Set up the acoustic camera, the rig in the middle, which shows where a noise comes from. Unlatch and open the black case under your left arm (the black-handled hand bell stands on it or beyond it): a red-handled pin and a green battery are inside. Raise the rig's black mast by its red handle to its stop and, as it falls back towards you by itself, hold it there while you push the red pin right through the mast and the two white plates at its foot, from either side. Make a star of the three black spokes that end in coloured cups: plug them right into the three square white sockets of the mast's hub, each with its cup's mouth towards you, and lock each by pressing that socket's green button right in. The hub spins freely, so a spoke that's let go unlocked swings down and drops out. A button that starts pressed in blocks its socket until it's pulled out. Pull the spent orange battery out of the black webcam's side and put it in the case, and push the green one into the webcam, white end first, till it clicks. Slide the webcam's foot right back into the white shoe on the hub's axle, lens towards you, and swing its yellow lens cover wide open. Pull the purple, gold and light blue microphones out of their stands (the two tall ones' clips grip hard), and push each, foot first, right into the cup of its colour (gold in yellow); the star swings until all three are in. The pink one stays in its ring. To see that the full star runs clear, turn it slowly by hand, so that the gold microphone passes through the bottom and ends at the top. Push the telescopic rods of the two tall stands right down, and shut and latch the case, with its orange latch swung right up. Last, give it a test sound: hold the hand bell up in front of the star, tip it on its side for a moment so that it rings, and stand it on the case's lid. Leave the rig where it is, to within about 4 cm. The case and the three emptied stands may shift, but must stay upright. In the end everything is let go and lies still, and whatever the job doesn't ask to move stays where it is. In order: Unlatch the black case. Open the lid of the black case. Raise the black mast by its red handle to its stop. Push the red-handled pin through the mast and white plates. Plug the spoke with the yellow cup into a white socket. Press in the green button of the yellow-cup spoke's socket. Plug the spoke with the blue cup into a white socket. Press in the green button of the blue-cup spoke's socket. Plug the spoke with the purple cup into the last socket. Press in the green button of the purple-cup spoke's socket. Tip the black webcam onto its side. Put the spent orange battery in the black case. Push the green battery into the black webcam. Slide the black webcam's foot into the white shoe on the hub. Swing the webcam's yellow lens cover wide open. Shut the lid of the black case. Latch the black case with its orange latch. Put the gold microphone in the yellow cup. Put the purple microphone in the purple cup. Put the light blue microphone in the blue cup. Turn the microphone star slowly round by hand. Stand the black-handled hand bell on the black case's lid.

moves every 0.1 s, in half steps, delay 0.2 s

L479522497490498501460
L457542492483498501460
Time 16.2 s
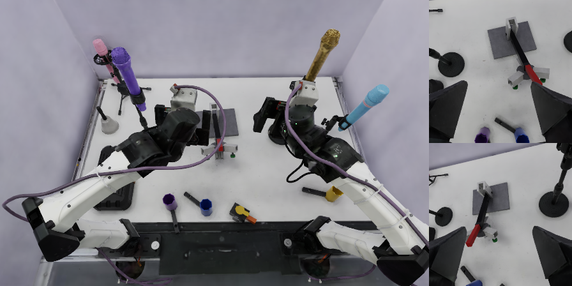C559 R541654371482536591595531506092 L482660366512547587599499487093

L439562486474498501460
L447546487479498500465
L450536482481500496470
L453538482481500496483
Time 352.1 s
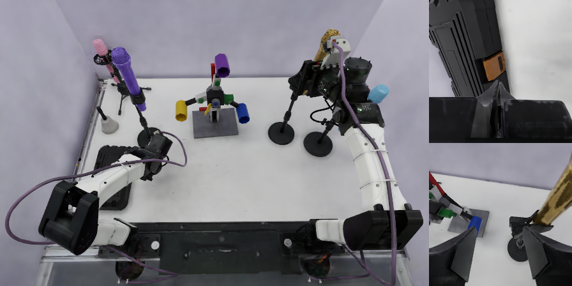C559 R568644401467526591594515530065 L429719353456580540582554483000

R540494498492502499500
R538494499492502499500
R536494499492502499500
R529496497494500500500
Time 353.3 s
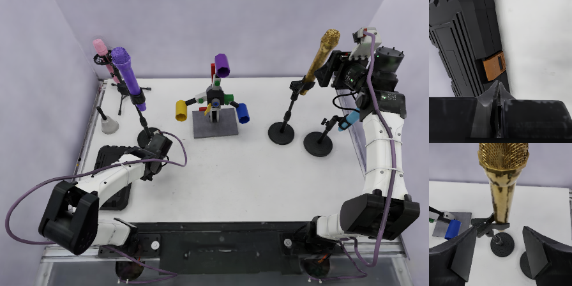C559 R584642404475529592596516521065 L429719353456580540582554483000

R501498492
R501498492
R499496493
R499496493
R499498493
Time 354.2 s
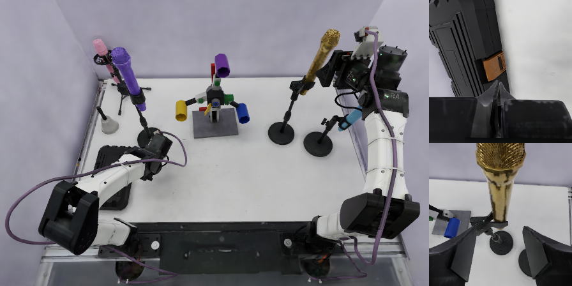C559 R585642403474531591596516522065 L429719353456580541582554483000

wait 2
R495506528
R490512547
R488516554
R488516557
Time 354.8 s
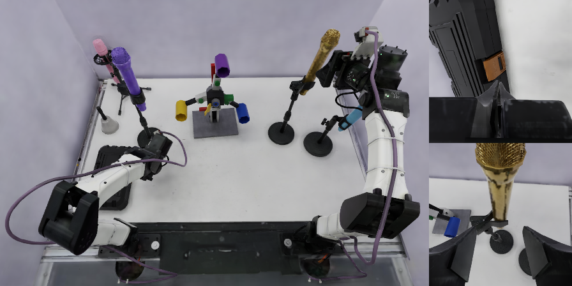C559 R585642405474532591596516522065 L429719353456580541582554483000

R487504550
R489490546507504499500
R493486538508504501500
R493488532508504501500
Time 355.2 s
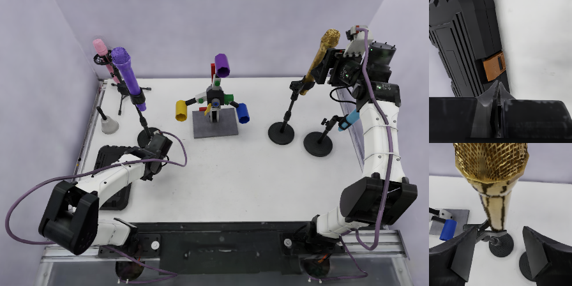C559 R583647412473535590596517522065 L429719353456580541582554483000

R492494528507504502500
R490494529506504500500
R490494529506504500500
R490494529507504502500
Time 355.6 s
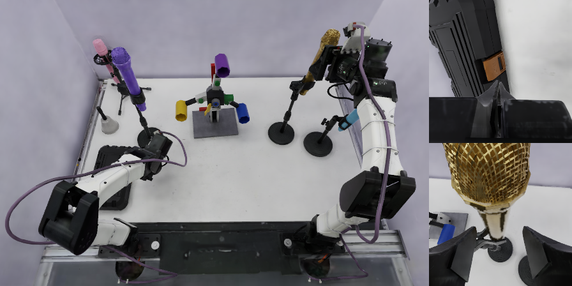C559 R583648415473534590596516522065 L429719353456580541582554483000

R492494528507504502500
R494490524507504502500
R493490519507504502500
R494488515507504502500
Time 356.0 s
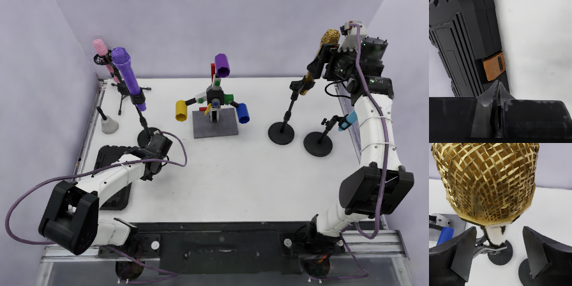C559 R582649418473534590596516522065 L429719353456580541582554483000

R493486511507504502500
R493488511505504503500
R495488510504504502500
R495490510
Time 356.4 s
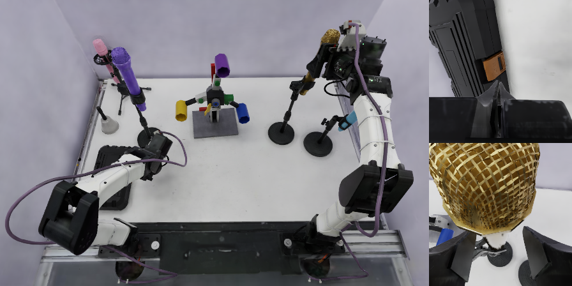C559 R582648418474534590596516522065 L429719353456580541582554483000

R498492507
R501496504
hold
hold
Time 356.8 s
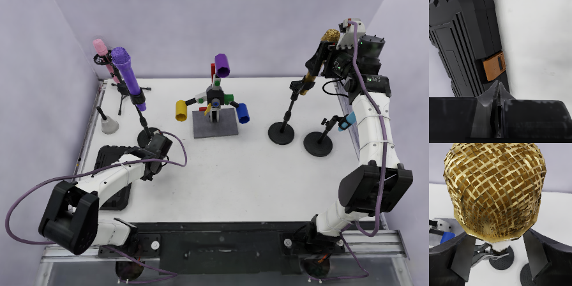C559 R581647419474532591596516521065 L429719353456580541582554483000

hold
hold
R500502500500500500460 L500500500500500500540
R499502498500500500460 L500500500500498500540
R500502500500500500460 L500500500500498500540
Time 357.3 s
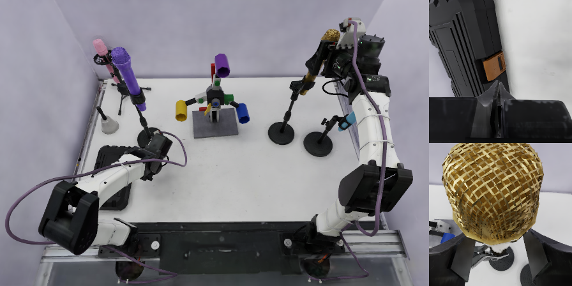C559 R581647420475532591596516521056 L429719353456580541582554483006

R502502499500500500467 L500500500500500500540
R502502499500500500468 L499500498500500500540
R502502499500500500468 L499500498500500500535
L499500498500500500513
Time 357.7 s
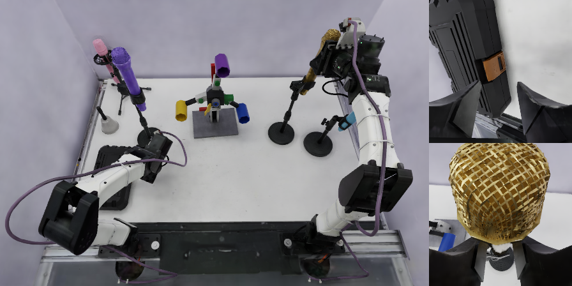C559 R581647420474532591596516521033 L429719353456580541582554483076

L500500500500500500507
hold
hold
hold
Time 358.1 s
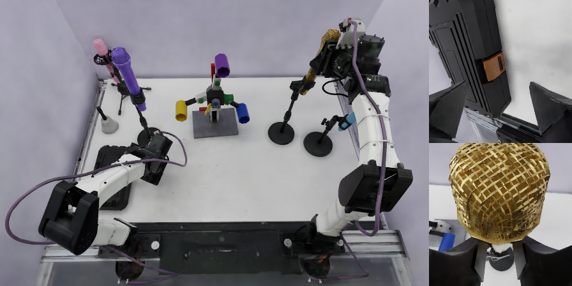C559 R581647420474532591596516521033 L429719353456580541582554483089

R502522496493500501490 L528490502505506493500
R500542494486500502490 L556480508508512485500
R499562490479500502490 L583470511513518478500
R499562490479500502490 L563472510510512481500
R499570490477500501490 L562472505512510480500
R500576487476500502490 L565472503510510478500
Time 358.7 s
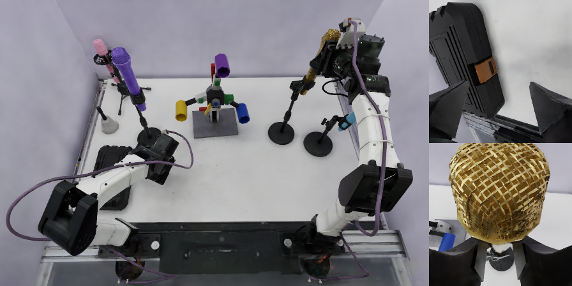C559 R581647420474531591596517521033 L439716356465581548584550477089

R498584486473500502490 L581466503513514476500
R500584484473500502490 L564470504512510480500
R500590484470500502490 L563468507512510477500
R501594483470500502490 L566468510512510477500
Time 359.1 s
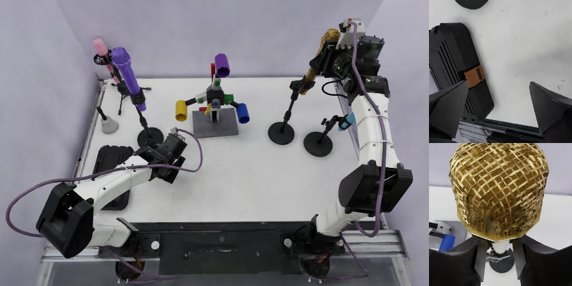C559 R581647420474530592596517522033 L450713356477581554585544472089

R500598482467500501490 L584464513515516471500
R500600482467500501490 L570468512513512476500
R497604481464500501490 L572466517515512474500
R499608480464500501490 L575462521516512473500
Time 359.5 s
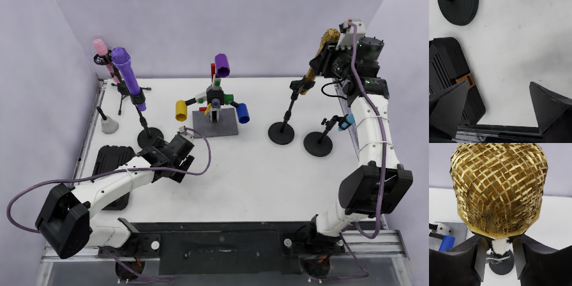C559 R581647420474528592596516522033 L459710357488580559586538466089

R499612480463500503490 L593456526518516469500
R502612480462500501490 L577462524516512473500
R502618480460500502490 L579464528516512473500
R500622479459500501490 L581466531515512474500
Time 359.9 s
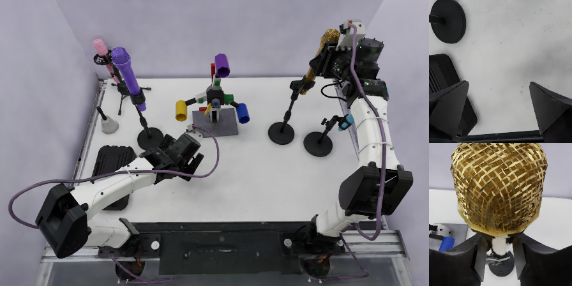C559 R581647420474527593596516522033 L469705359500577564587531462089

R500626479459500501490 L594464533515516471500
R499628477457500502490 L580468529513514476500
R502632477456500501490 L581466531513516476500
R502636477454500502490 L585464533515518474500
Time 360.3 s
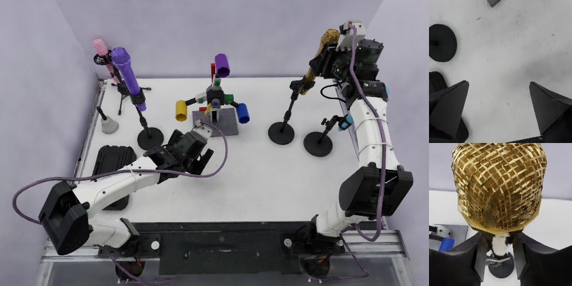C559 R581647420474525593596516522033 L480702362512573568587525458089

R501638476454500502490 L599458537516520473500
R501636476453500500490 L583464530515518477500
R499638474452500502490 L584460531516520476500
R501638473452500502490 L587458534516520476500
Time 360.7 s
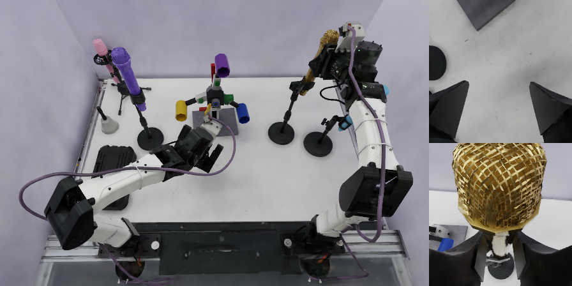C559 R581648420474525593596516522033 L490698366523568570586519453089

R501644473452500502490 L599452537519522473500
R501642473452500502490 L581460531516518479500
R501638473452500502490 L559468521514514483500
R501636473452500502490 L561464522513516481500
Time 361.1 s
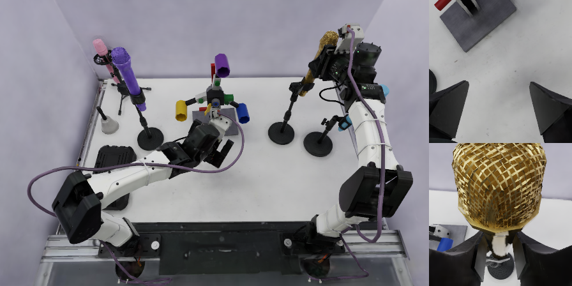C559 R581650420474525593596516522033 L501695370534562571584514447089

R500642472452500502490 L578456531518520477500
R500642472452500502490 L570462527514518480500
R500644472452500502490 L580460529518520477500
R501638470452500502490 L562464521513516481500
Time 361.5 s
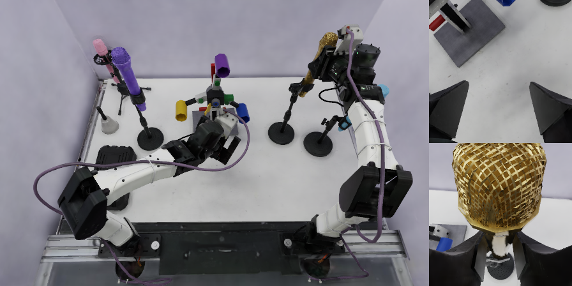C559 R581651421474525593596516522033 L508692373542557571582511443089

R501640470452500502490 L577458529518518477500
R501642470452500502490 L589458537518520475500
R500644469450500503490 L600458544521524472500
R500642469450500503490 L579462535518520477500
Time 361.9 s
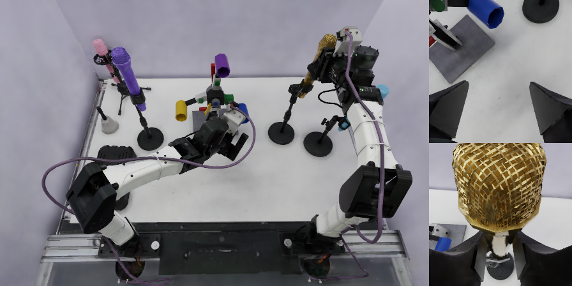C559 R581652421474525593596516522033 L516690376549551570579508439089

R500638469450500503490 L556464523516516481500
R499640467450500503490 L559460529516516479500
R499644467449500501490 L575458542519520473500
R499644467449500501490 L568464540518516477500
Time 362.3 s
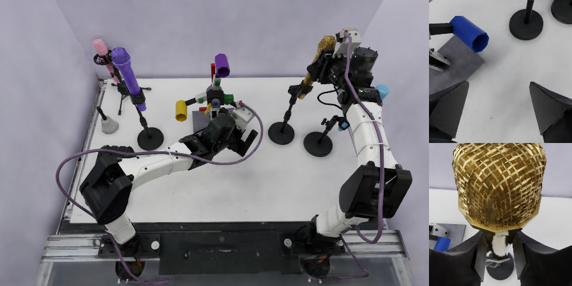C559 R581653421474525593596516522033 L524690379557545568575505434089

R499640467449500501490 L548474525514514483500
R500644466449500501490 L547468528516514481500
R500644466449500501490 L540460526516512481500
R501644467449500501490 L533464527514510486500
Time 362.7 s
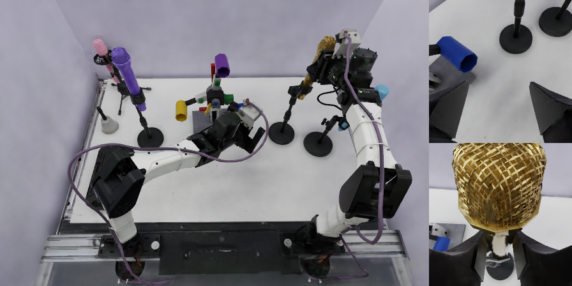C559 R581653421474525593596516522033 L532690382564539566571502429089

R500640466449500501490 L520474520511506488500
R500644466449500501490 L537470532516510484500
R500644466449500501490 L536468533516510484500
R500642466449500501490 L530472530512508487500
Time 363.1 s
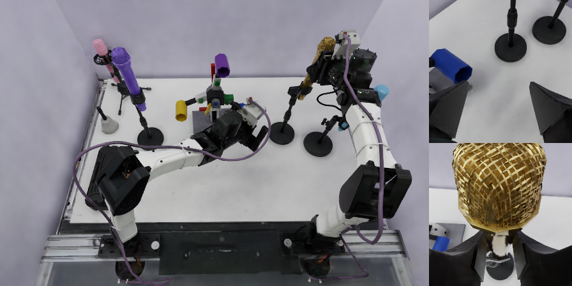C559 R581654421474525593596516522033 L537688384568535564568501427089

R500644466449500501490 L540474535513512484500
R500642466449500501490 L531466531513510484500
R500642466449500501490 L529466528514508486500
R500640466449500501490 L510476518511504491500
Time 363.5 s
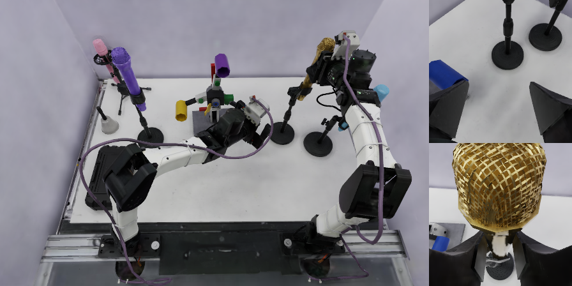C559 R581655421474526593596516522033 L542688388572530563566500424089

R500644463449500501490 L532472528514510486500
R500644463449500501490 L530472527514510486500
R500644463449500501490 L526474525512508487500
R499640464449500501490 L509480516511506491500
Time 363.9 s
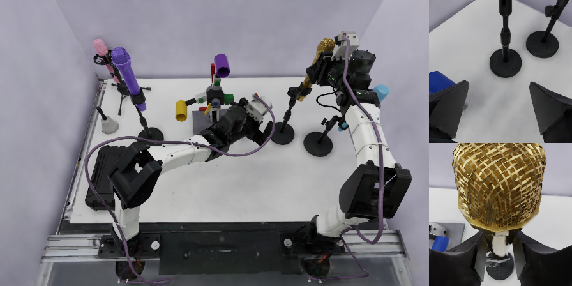C559 R581656421474526593596516522033 L546687390574526561564500423089

R499638464449500501490 L507472515511504491500
R500644463447500503490 L531468531516510484500
R500642463449500501490 L531470531514508486500
R500642463449500501490 L526474528512508487500
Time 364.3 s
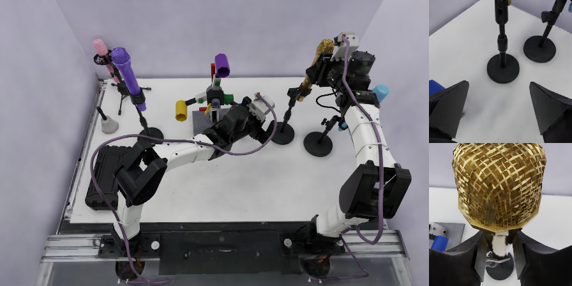C559 R581656421474526593596516522033 L547687390576525560562499422089

R499640464449500501490 L509480516509506492500
R500644463447500503490 L529470528514510486500
R500644463447500503490 L527468529514510486500
R500644463447500503490 L523470528514508486500
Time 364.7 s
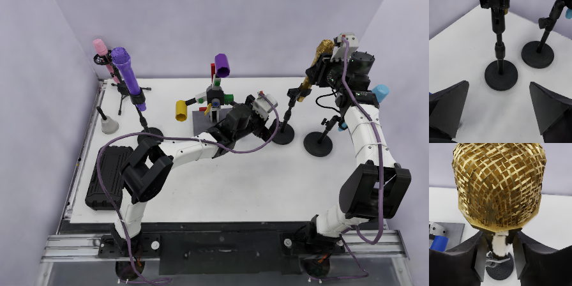C559 R581657421474526593596516522033 L551687392578522558560499420089

R497642463447500503490 L506482516509504492500
R497642463447500503490 L501476510509504492500
R497642463447500503490 L501476510509502492500
R500642463447500503490 L501476510509502492500
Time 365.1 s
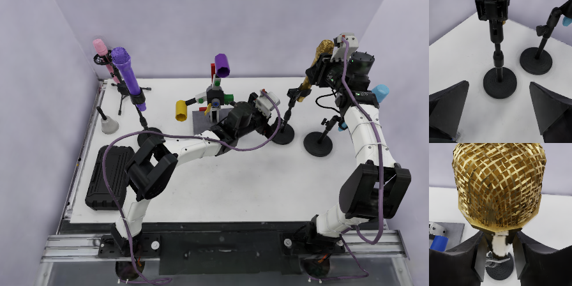C559 R581657421474526593596516522033 L554687394580519557558498419089

R500642463447500503490 L498478510508502494500
R500642463447500503490 L498486507505502496500
R497642463447500503490 L498494504
R497642463447500503490
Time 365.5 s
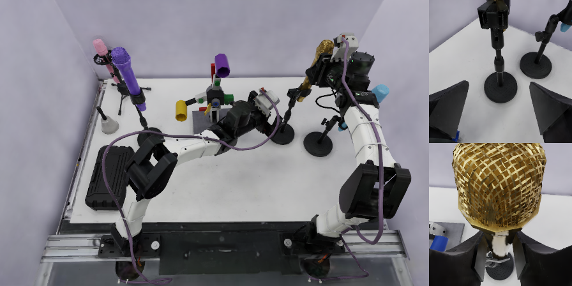C559 R581657421474526593596516522033 L554684396581514557558499418089

R497642463447500503490
R500642463447500503490
R500642463447500503490
R500500500500500500490 L500500500
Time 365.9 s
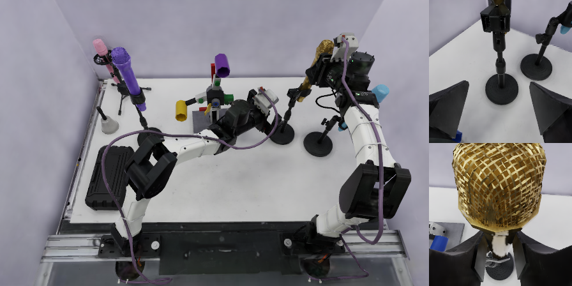C559 R581657421474526593596516522033 L554683396581513557557500418089

R500500500
R499506498
R502508499
R502508499
R502508499
R499508498 L499504498
R499508498 L499504498
R499508498 L499504498
R502508499
R502508499
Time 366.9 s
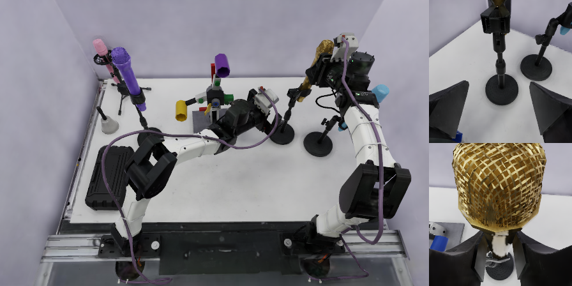C559 R581657421474526593596516522033 L554683396581513557557500418089

R502508499
R499508498
R499508498
R498536488483500501490
R499566480467500501490
R498588473457500502490
R497610466447500503490
R497612469450500503490
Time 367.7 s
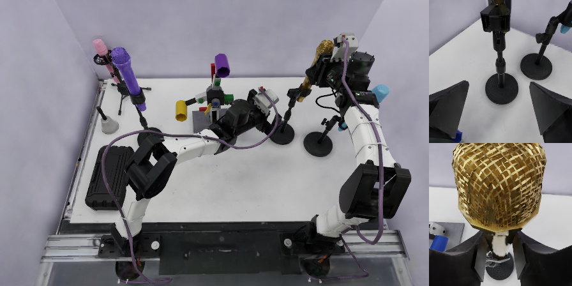C559 R581657420474527593596516522033 L554684396581514557557499418089

R499614467453500503490
R500616469454500502490
R499618467454500502490
R499622467454500502490
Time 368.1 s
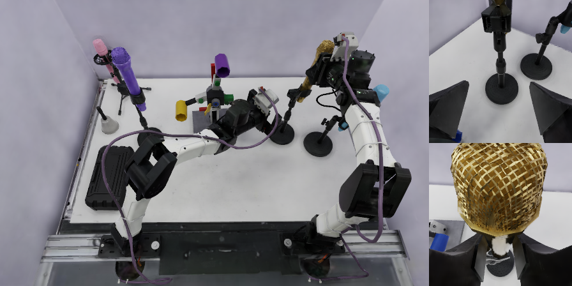C559 R581657420474528592596516522033 L554684396581514557557499418089

R499626467453500503490
R500628466453500503490
R499632464453500503490
R497636466452500502490
R496638464452500502490
R497636463452500502490
R500638463452502502490
R500636463452502502490
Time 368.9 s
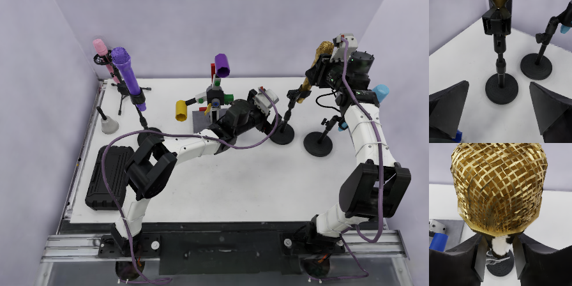C559 R581658420474529592596517521033 L554684396581514557557499418089

R500636463452500502490
R499636462452500502490
R501638460452500502490
R499640462452500502490
